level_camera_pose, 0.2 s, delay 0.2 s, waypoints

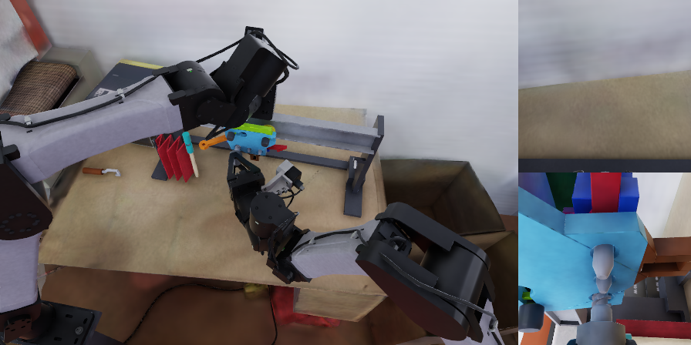R -49 533 410, -34 -4 94, 1 100 5, 25. L -8 424 502, 18 53 83, 98 1 -21, 24. Camera 673, 0 81 58, 100 0 0
R488633352466496594501600505025 L498606376518553583598501479024

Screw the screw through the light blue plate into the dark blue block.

R488633355468497595502600503012 L499606375518553583598501478010
